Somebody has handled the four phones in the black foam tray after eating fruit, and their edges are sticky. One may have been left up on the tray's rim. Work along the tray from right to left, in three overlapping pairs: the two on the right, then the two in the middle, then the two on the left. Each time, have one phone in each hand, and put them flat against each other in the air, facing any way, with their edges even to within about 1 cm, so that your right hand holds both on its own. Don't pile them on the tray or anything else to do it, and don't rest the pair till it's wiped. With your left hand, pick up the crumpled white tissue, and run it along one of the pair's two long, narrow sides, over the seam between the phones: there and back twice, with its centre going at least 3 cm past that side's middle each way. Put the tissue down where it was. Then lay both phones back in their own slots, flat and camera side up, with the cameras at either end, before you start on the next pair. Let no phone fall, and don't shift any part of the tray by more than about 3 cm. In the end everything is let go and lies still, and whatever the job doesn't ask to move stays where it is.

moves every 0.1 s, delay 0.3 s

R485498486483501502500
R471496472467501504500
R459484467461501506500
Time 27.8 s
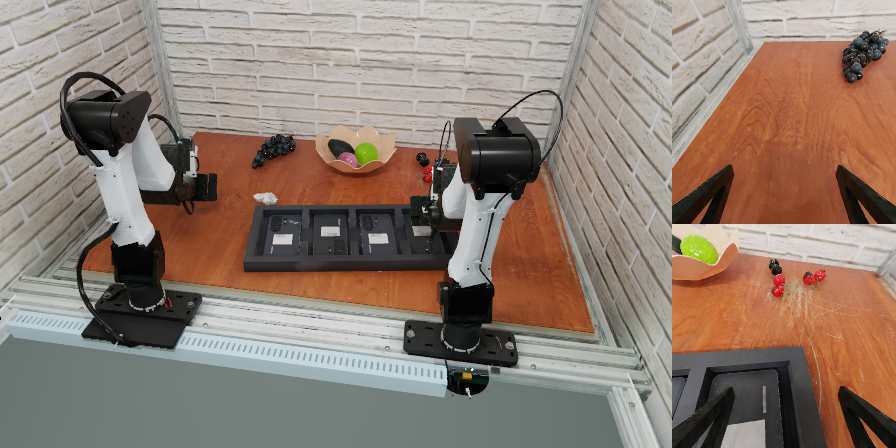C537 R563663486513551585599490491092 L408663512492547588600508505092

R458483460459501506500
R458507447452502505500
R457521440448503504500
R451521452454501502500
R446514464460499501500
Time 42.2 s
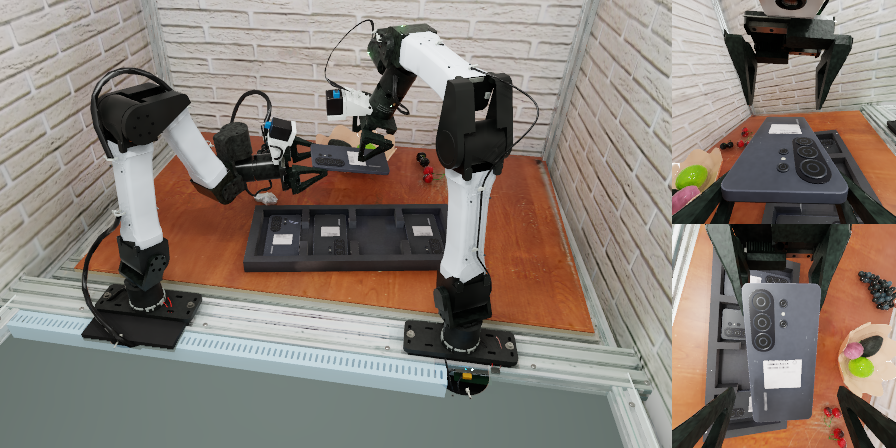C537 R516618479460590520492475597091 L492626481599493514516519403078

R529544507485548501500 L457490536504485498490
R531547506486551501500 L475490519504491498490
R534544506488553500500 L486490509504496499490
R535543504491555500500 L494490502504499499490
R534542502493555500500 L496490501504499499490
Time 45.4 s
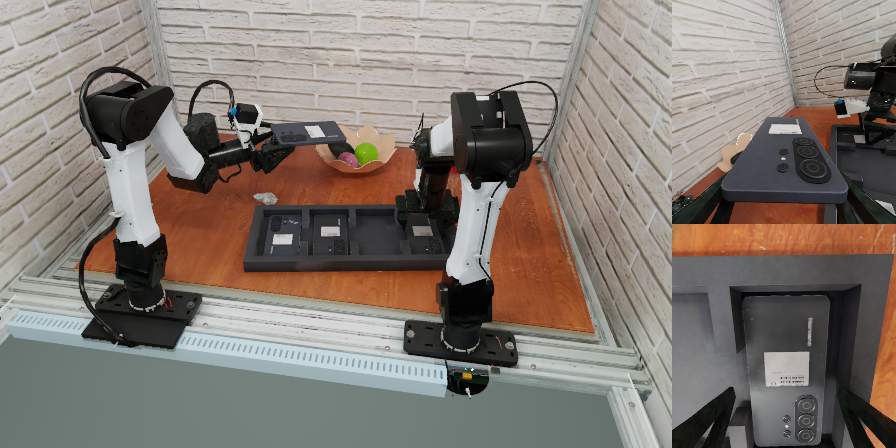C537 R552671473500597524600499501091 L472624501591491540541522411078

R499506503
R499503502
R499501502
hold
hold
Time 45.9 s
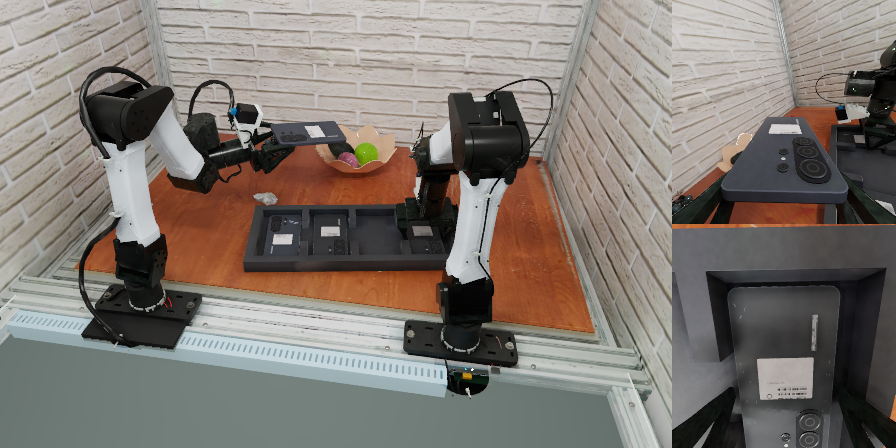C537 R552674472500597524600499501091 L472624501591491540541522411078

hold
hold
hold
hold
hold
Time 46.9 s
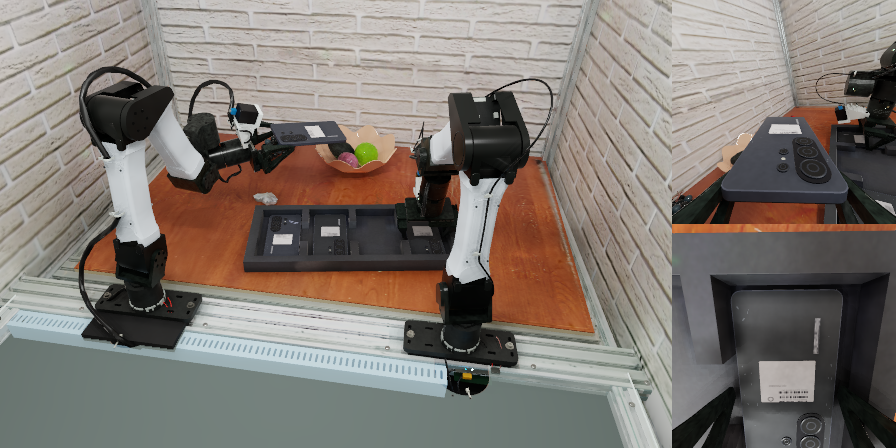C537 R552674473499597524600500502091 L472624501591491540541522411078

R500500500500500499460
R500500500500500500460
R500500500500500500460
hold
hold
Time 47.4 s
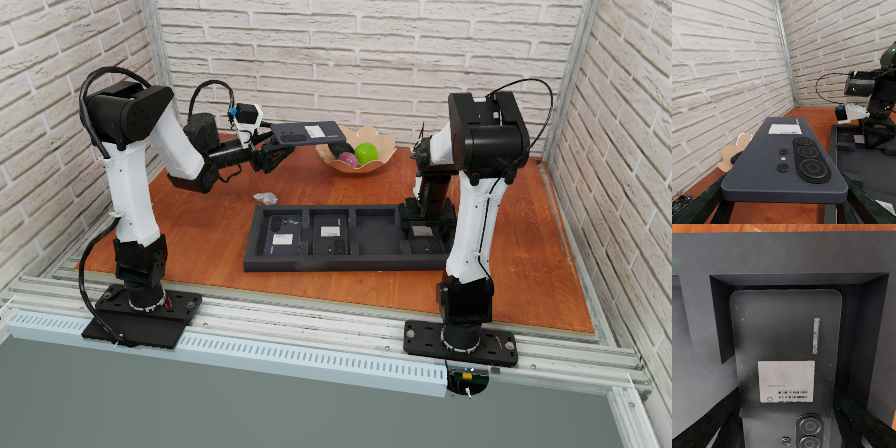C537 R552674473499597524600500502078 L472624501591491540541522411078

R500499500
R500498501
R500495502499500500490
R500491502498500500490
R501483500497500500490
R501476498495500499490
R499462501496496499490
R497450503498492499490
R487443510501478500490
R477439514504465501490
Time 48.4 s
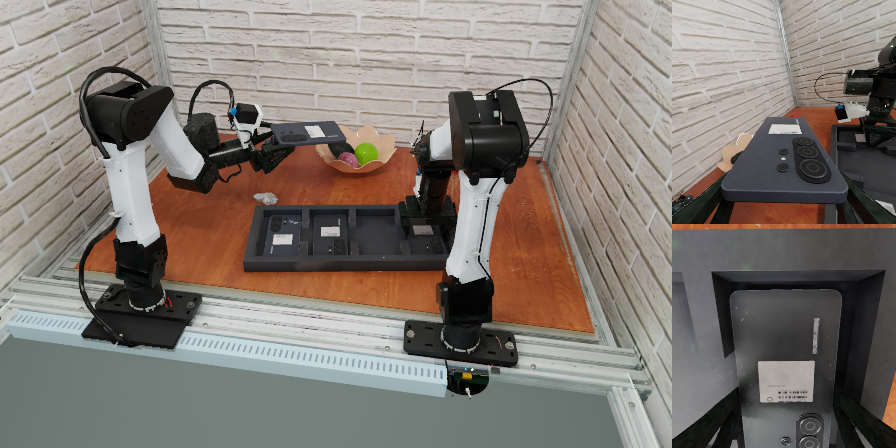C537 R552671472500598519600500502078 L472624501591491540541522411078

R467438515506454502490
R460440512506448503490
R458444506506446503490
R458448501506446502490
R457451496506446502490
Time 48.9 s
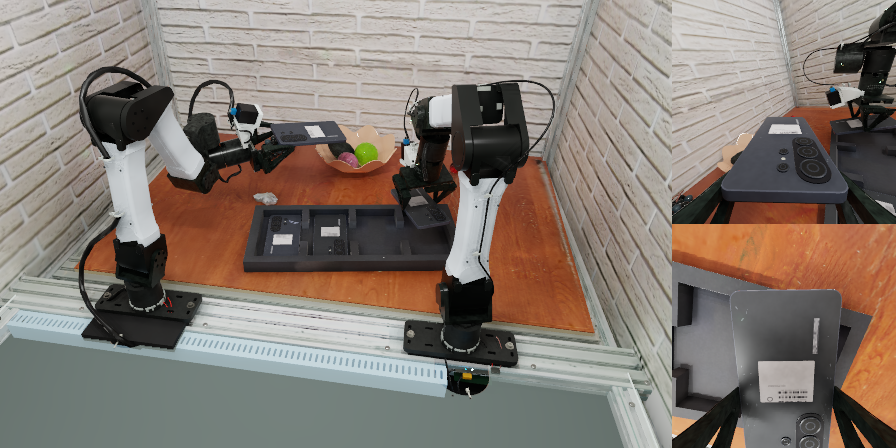C537 R545652479492597522592499539078 L472624501591491540541522411078

R457451493507445502490
R458449490509445503490
R459448487510446504490
R460449483511447504490 L505500496500502500490
R460450481512448505490 L511500491500504500490
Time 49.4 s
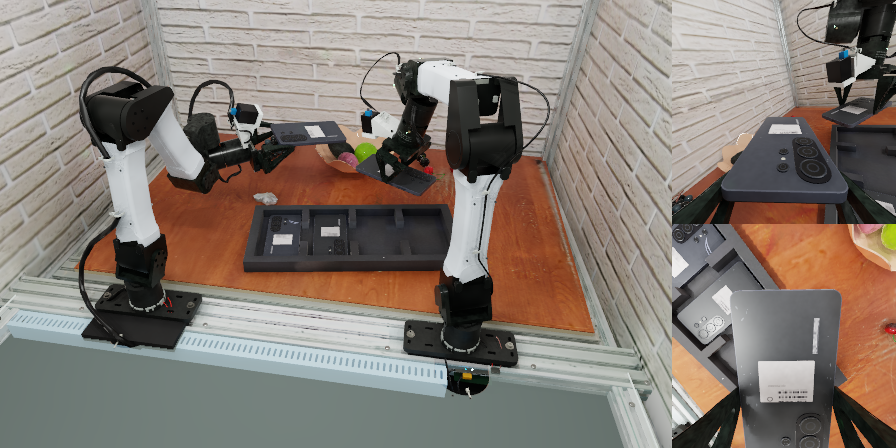C537 R530634481477595520549493587078 L472624501591491540541522411078

R467457484510460505490 L525500478500509500490
R473463488509471506490 L539501465500515500490
R481475491505483505490 L547501453500519500490
R486484493503490504490 L548501448500520500490
R484492496502494504490 L539501454500517500490
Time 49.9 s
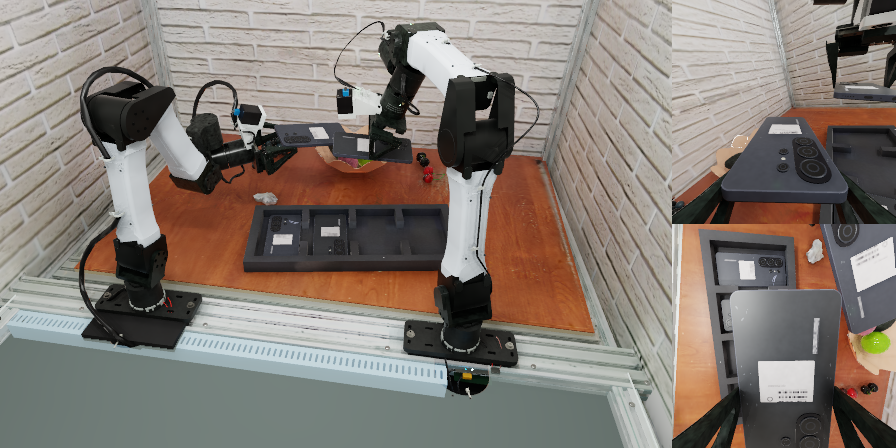C537 R518618479464592518498480598078 L478623496594491533534522409078

R480495499502497505490 L530501461500514500490
R477500499502497505490 L517501477500508500490
R476505498501498504490 L508501488500505500490
R482503498500499504490 L502501496
R487497500501500504490 L501501498
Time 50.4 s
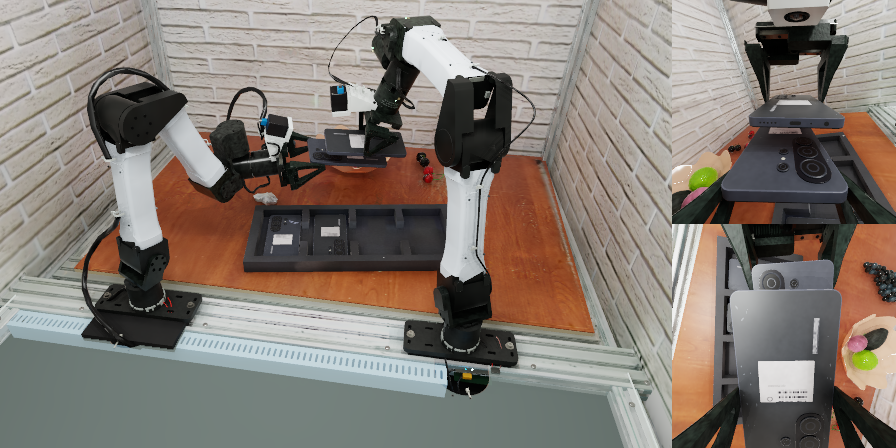C537 R514617478462591517489478597078 L494623478599491511513522403078

R492493502502501504490 L501501498
R494493501501501504490 L501501498
R494493500501501503490 L501501498
R494493499501501503490
R495493500501500503490
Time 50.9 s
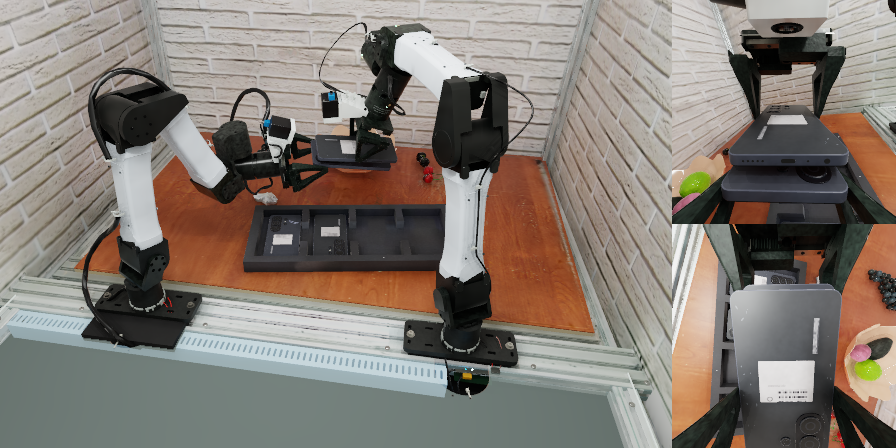C537 R511620477462591516488478597078 L495623477599491510512522403078

R496494500
R497494500
R498494500
R498495500
R499495500
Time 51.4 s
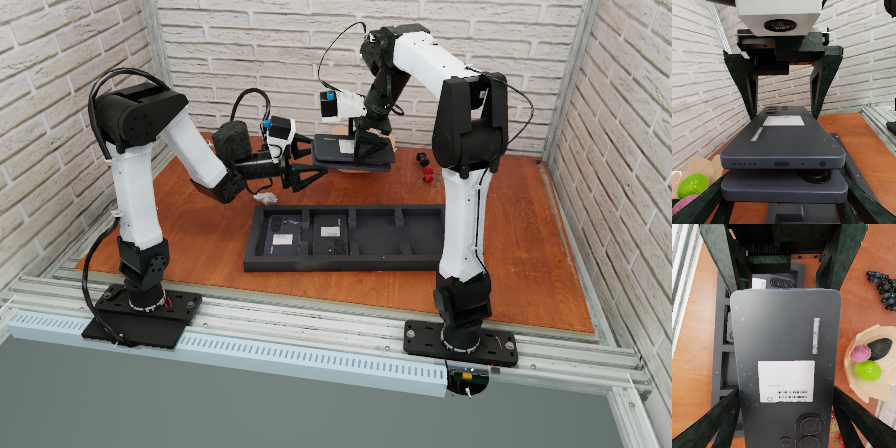C537 R510620477461591516489479597078 L495623477599491509511523403078

R499495500
R500495500
R500496500
R500498500
hold
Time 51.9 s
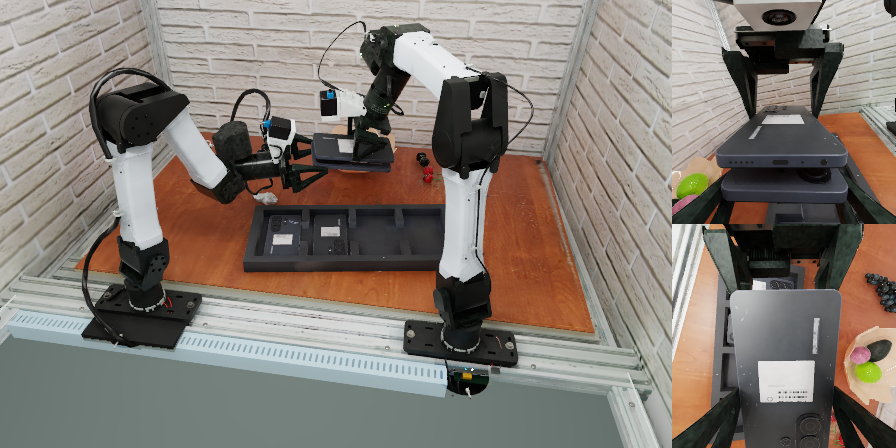C537 R509619477460590516489478597078 L495624477599491509511522403078

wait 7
R500502500
R499505501501500501490
R499508501
R499513499
R499516498
R499517497498501500490
R499513497
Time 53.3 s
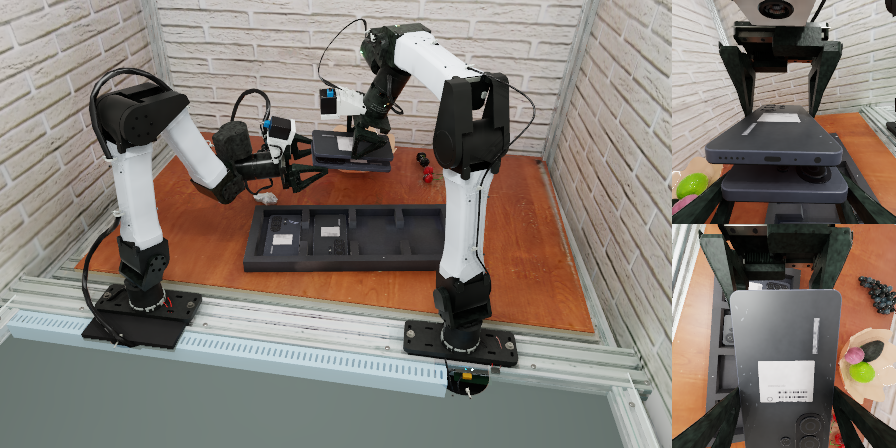C537 R509619478459589518489475596078 L495624477599491509511522403078

R499509498
R500506499
R501506498
R501507497
R501507497
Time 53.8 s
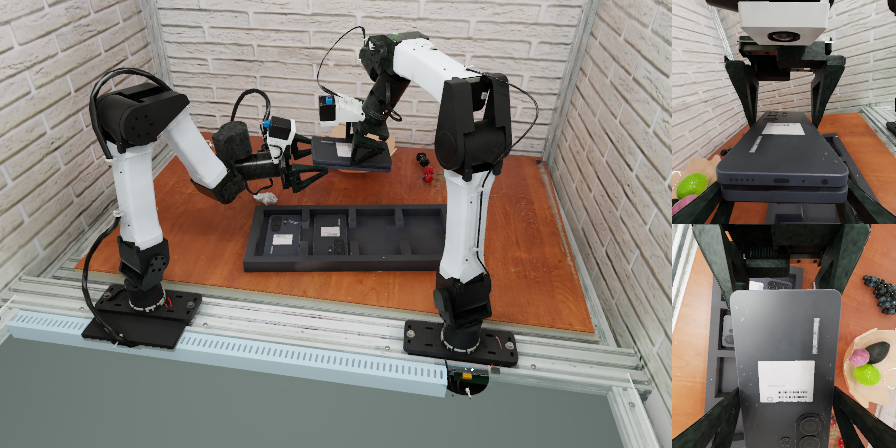C537 R508622478458589518489475596078 L495624477599491509511522403078

R501506498
R501504499
R501503499
R501502499
R501502500
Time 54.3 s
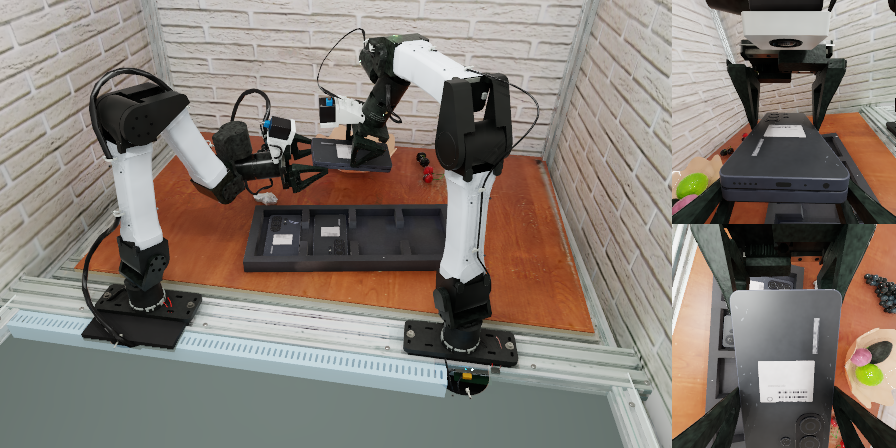C537 R508623477459589518490476597078 L495624477599491509511522403078

hold
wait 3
R500501500499500500515
R500502500499500500515
R500501500499500500514
R501502500 L500497500
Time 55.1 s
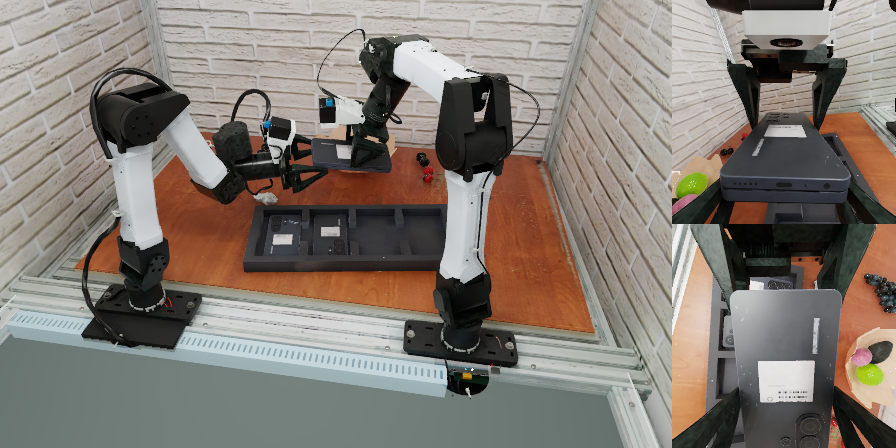C537 R508623477459589518490476597079 L495624477599491509511522403078

R502502500 L500496500
R501502500 L499496500
R502500499 L499496500
R503498497499500498500 L500496500
R507493497499499498500 L500496499
R510487497500498498500 L500496500
R520489501502497498500 L500496500
R530495504502496499500 L500496500
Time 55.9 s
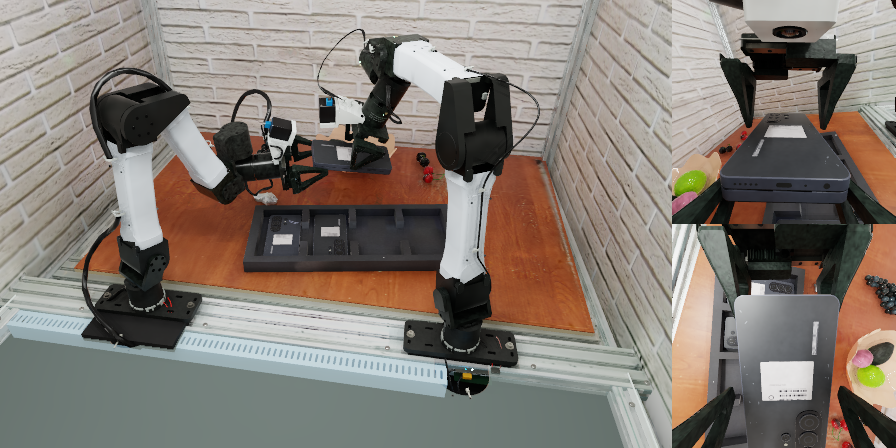C537 R508622476458589516490478597092 L495625477599492509511521403078

R539503504501497499500 L500497500
R541505503500498499500 L500497500
R533509500 L500498500
R525511498498498500500
R512509495498498500500
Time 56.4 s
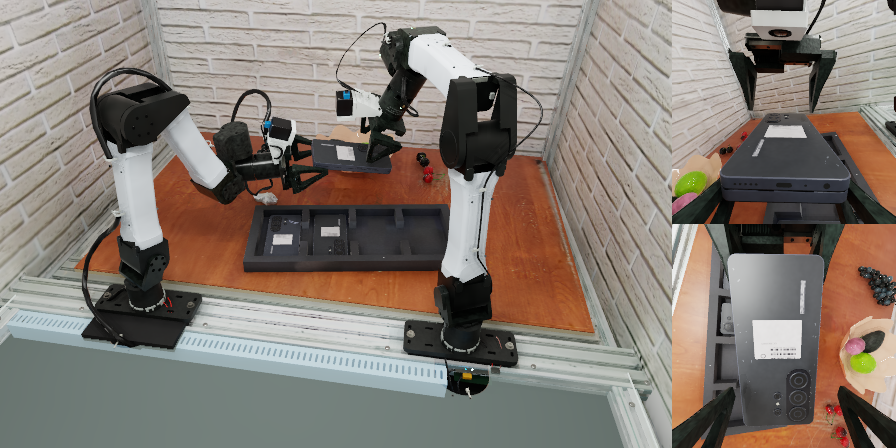C537 R520620480459589519491475596092 L495624477599492509511522403078

R504505494
R500502495
R500501495
R500501495
R500501495
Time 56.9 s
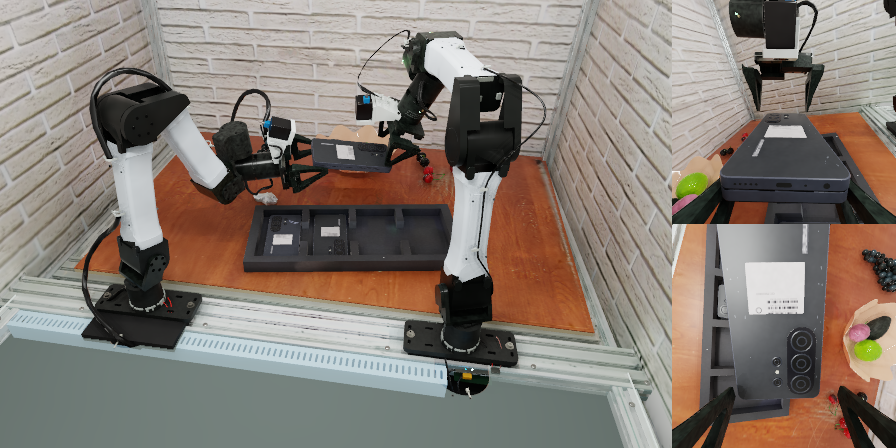C537 R526623481459589518491476597092 L495624477599491509511522403078

R500500496
R500499497
R500499498
R500500498
hold
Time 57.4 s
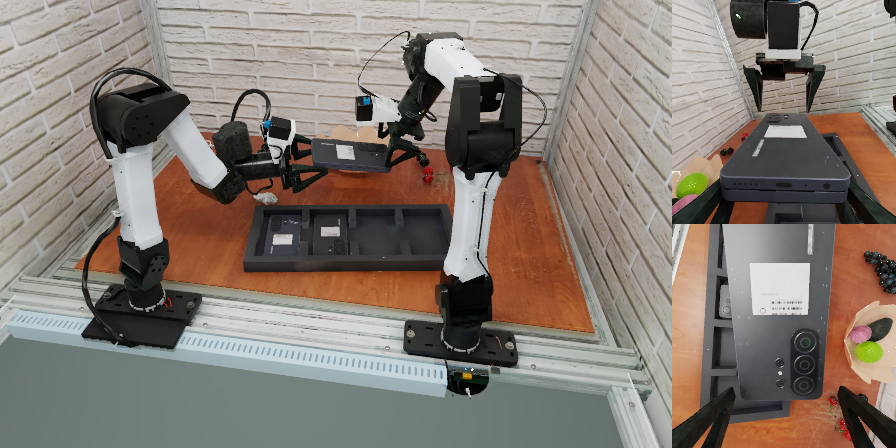C537 R526623480459589518490476597092 L495624477599491509511522403078

hold
hold
hold
hold
R500503502
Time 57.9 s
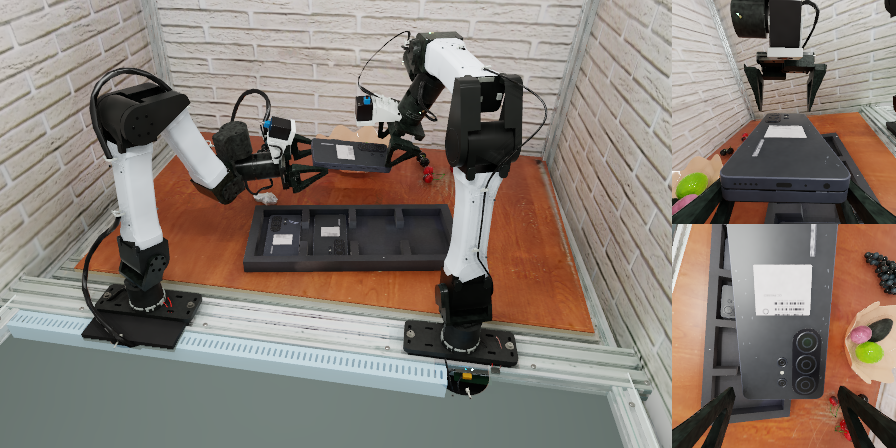C537 R526623480459589517490477597092 L495624477599491509511522403078

R500506503
R499507504
R499508505
R498509507
R499509507
R498509507
R499509507
R499508506
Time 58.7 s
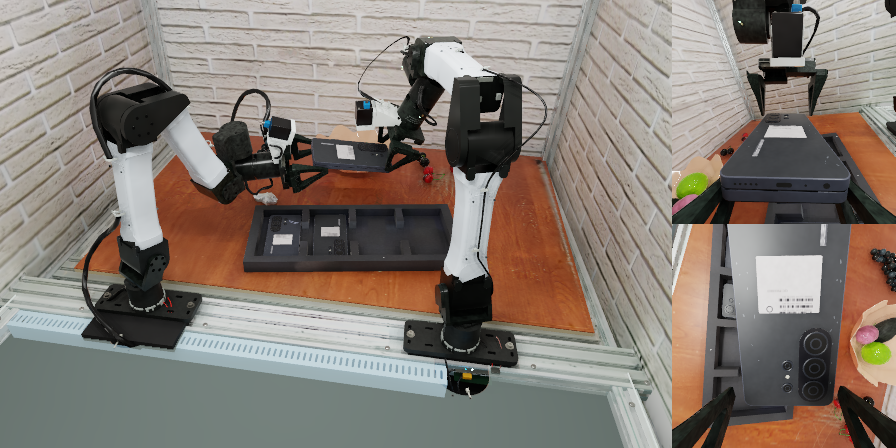C537 R526626479459590516490478597092 L495624477599491509511522403078

R499505506
R499501506
R499499506
R499499505
R499499504
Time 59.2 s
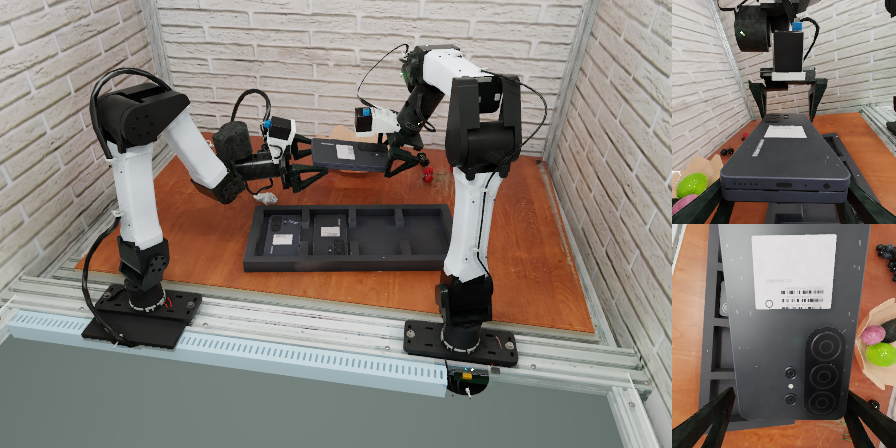C537 R526629480459590516490478597092 L495624477599491509511522403078

R499499504
R500499503
R500499502
hold
hold
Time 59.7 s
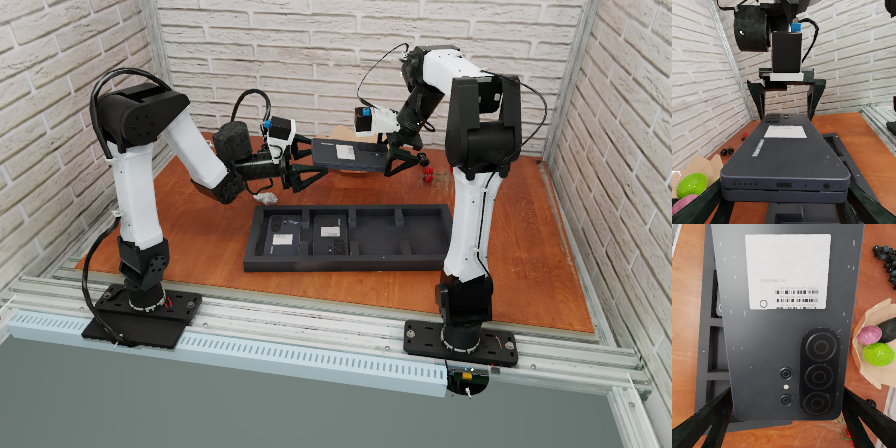C537 R526629481459589517490477597092 L495624477599491509511522403078

hold
R500500500500501500485
R500500500500501500485
R500500500500501500491
hold
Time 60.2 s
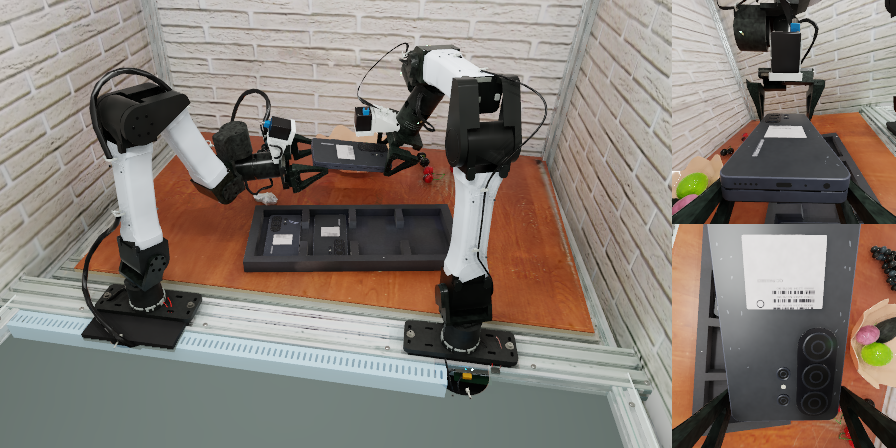C537 R526629481459589517490476597085 L495624477599491509511522403078

hold
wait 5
R500500500500500500460
R500500500500501500460
R500500500500500500460
hold
